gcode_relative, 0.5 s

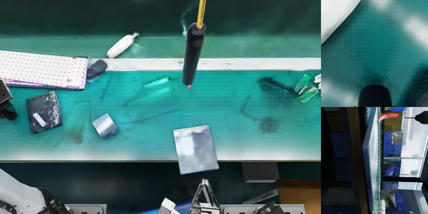R 85 -104 10, 99 -8 -8, 7 -1 100, 58. L 280 435 43, -2 -1 -100, 59 -81 0, 31. Camera 3 -2 720, 40 1 -92, 0 -100 -1

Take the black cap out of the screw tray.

T1 G91 G1 X0.0 Y0.0 Z0.0 A0.0 B0.0 C0.0 S56.4
T2 G91 G1 X1.3 Y0.7 Z-10.8 A0.0 B0.0 C0.0 S0.0
